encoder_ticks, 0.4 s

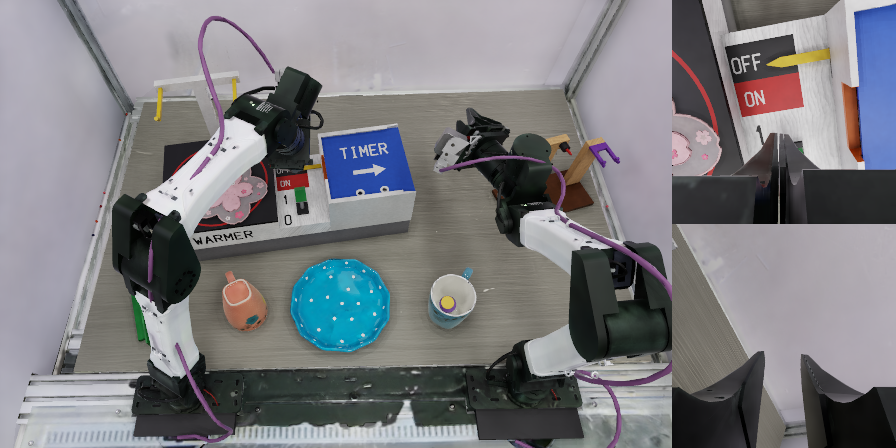R joints 5 83 40 42 -24 -63, 445 -222 240, 87 50 0, 23 -40 88, 25. L joints -31 108 103 -55 -16 -23, 398 106 181, 55 -2 -83, -5 -100 -1, 0. Camera -193 7 938, 51 2 -86, -1 -100 -3
2105,2992,2505,2524,1775,1337,25,1692,3282,3219,1423,1870,1783,0

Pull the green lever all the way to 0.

2086,3068,2416,2701,1625,1148,24,1691,3278,3219,1424,1871,1782,0
